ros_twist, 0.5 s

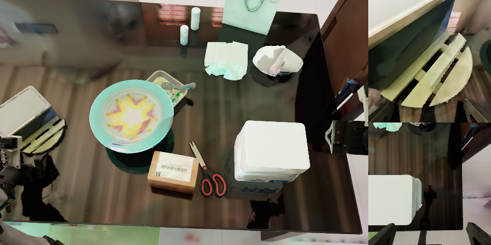R 278 -361 313, 46 -2 -89, -2 -100 1, 92. L 310 491 15, 83 -8 -55, -8 -100 3, 92. Camera 7 13 903, 44 0 -90, 3 -100 2

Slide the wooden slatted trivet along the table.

right_twist: {linear: {x: 0.000, y: 0.000, z: 0.000}, angular: {x: 0.00, y: 0.00, z: 0.00}}
right_gripper: {position: 0.092}
left_twist: {linear: {x: 0.036, y: -0.045, z: 0.000}, angular: {x: 0.01, y: 0.00, z: 0.25}}
left_gripper: {position: 0.092}
